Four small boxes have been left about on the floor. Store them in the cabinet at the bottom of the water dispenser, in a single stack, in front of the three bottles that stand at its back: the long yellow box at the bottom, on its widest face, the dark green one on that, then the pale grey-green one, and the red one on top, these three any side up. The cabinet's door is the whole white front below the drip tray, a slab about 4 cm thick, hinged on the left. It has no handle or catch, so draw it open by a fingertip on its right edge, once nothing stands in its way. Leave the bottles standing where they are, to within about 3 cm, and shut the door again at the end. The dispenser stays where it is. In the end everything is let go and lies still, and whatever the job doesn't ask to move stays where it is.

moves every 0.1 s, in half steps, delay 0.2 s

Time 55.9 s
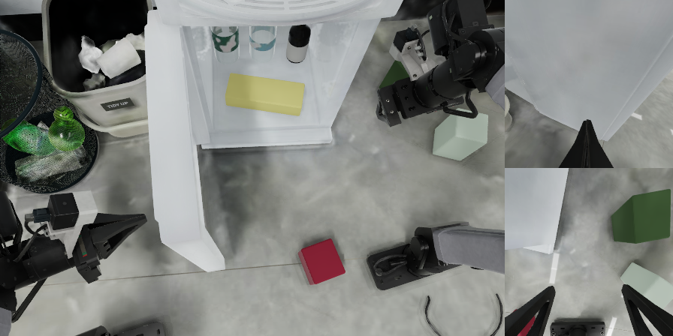C569 R571645337494596526595497531091 L458626278587524543546488412000

R549484539469484493500
R548486530464480494500
R544484527464480494500
R545488525468482495500
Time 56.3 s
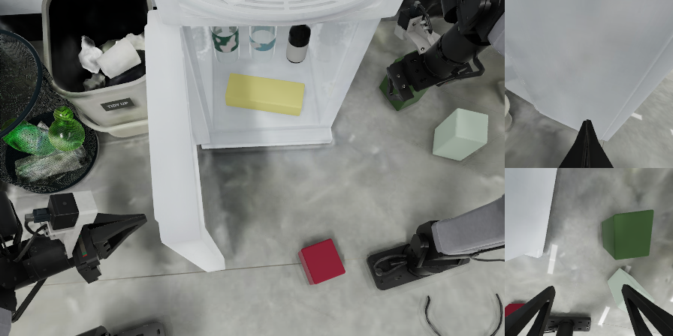C569 R578644349496599516593498536091 L458626278587524543546488412000

R543490523471482494500
R544490521473484494500
R534492503477486493500
R527504491479490494500
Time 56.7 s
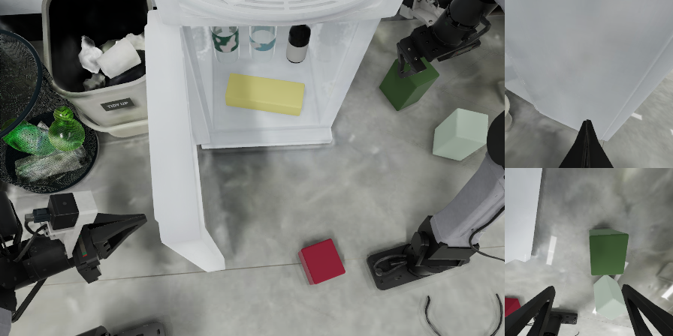C569 R584644360497600508591500541091 L458626278587524543546488412000

R523512484483494493500
R521514491487496494500
R522514496489496495500
R523510500491498493500
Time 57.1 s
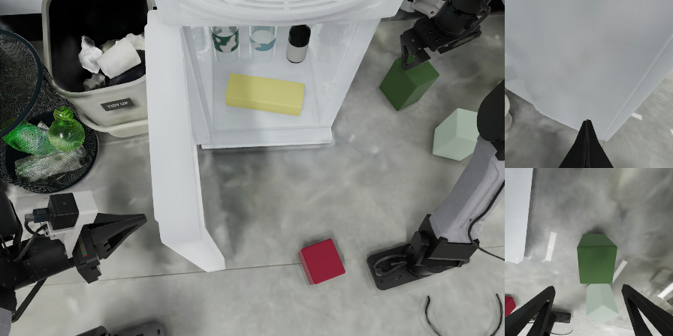C569 R587647366497600503589501545091 L458626278587524543546488412000

R520506504496498493500
R520502504496498493500
R516498501498498493500
R513500499498498493500
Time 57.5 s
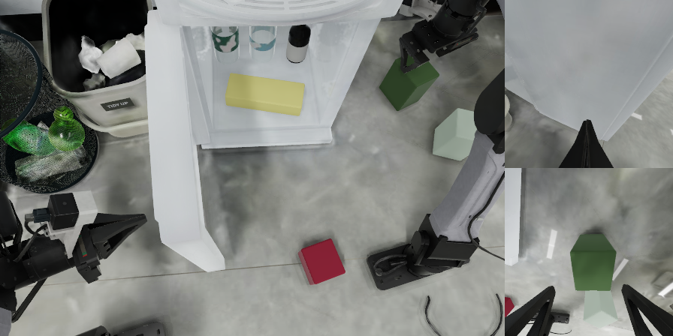C569 R588651368497600500590502544091 L458626278587524543546488412000

R509500498498496493500
R506504500497496495500
R505504495495496495500
R507504491495498495500
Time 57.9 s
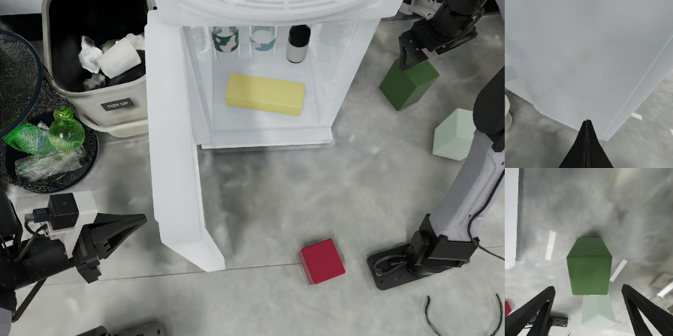C569 R589651370498600502590501544091 L458626278587524543546488412000

R507500490495498495500
R508500486493498494500
R507500483493498496500
R507500481491498495500
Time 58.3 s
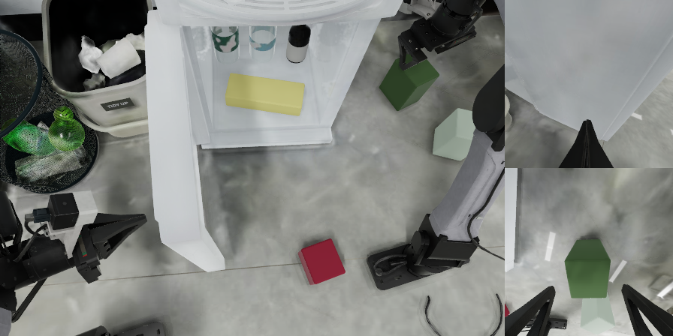C569 R589652371498600503590501544091 L458626278587524543546488412000

R507500481491498495500
R507500481491498495500
R507500481491498495500
R507500483491498495500
R506500485493498496500
R506500485493498496500
R506498485493498496500
R504498485493498496500
R504498485493498496500
R506498485493498496500
R506498485493498496500
R506498485493498496500
R506498485493498496500
R506498485493498496500
R504498485493498496500
R502498486494498498500
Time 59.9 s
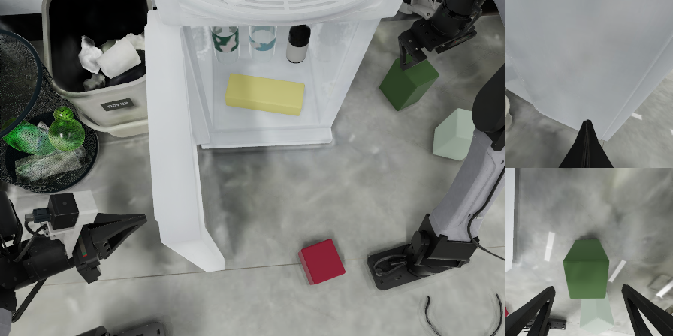C569 R589652371499600503590500544091 L458626278587524543546488412000

R501498488
R501496490
R499496489
R504526485495496496500
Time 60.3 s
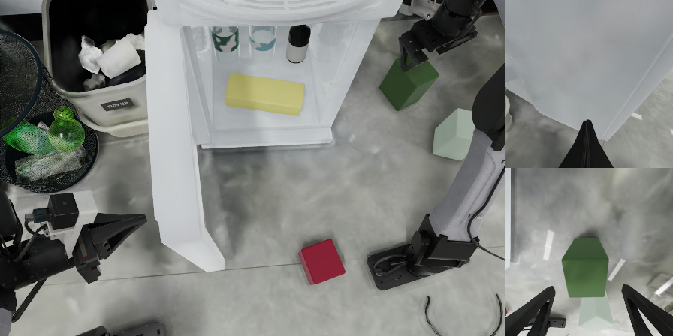C569 R590652370500600502589499545091 L458626278587524543546488412000

R510554480496494493500
R509576482495494495500
R509572498505496495500
R506556516513498497500
R505552518515498498500
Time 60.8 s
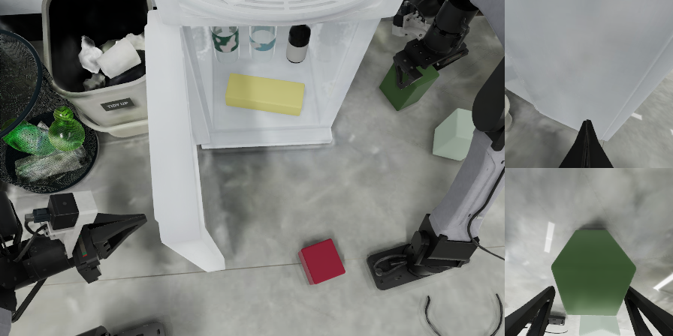C569 R590663365502600493588502547091 L458626278587524543546488412000

R505528520513500497500
R505510518513500497500
R504498516511500499460
R504498509508500500460
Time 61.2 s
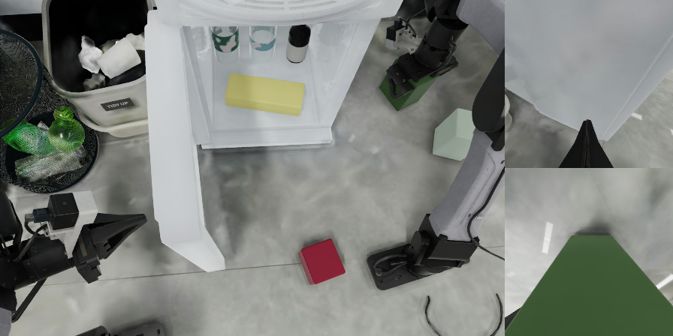C569 R590671365502600495588500548091 L458626278587524543546488412000

R503498505504500499460
R501498502504500499460
R503496505504500499460
R503498505504500499460
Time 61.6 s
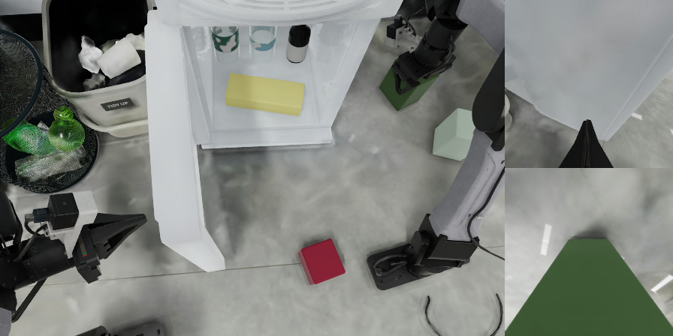C569 R591671366503600497588499548060 L458626278587524543546488412000

R502474501
R501450496502500501490
R502428494
R502412494
R498432493
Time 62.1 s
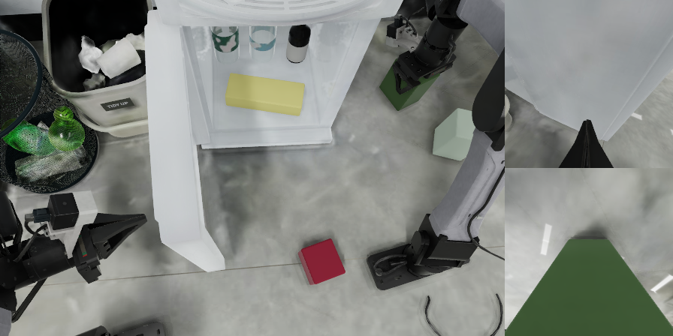C569 R591670367503600497588499548060 L458626278587524543546488412000

R496458491501502502490
R493476494503504505490
R492482500505504505490
R491484502507504506490
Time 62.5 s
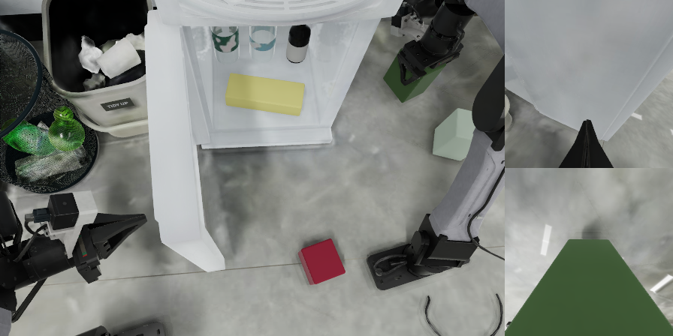C569 R591664368503600498588499548060 L458626278587524543546488412000

R491484502505504505490
R491484502505504505490
R491482502505504504490
R491482502505504504490
R491484502505504505490
R493482502505506505490
R493482502505504505490
R491482502505504504490
R491482502505504504490
R491482502505504505490
R494484500505506505490
R493482502507504504490
R491482502505504504490
R471468492520510510490
R454454481535516514490
R439440464547522517490
R430420470559522519490
R438426493553518517490
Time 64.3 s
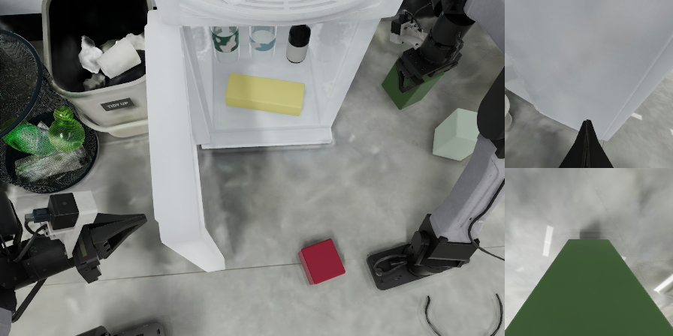C569 R589665362501600499589499545060 L458626278587524543546488412000

R447442487548518516490
R453458476540518513490
R452462451538518513490
R459456468537514510490
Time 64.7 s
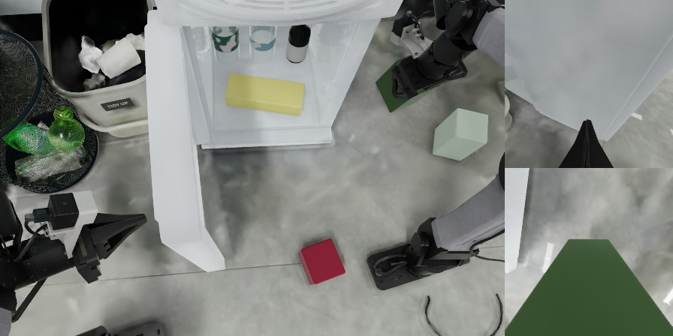C569 R581658354498598518592495539060 L458626278587524543546488412000

R465452469541516510490
R468456466542520508490
R465460448542522508490
R473458470538520506490
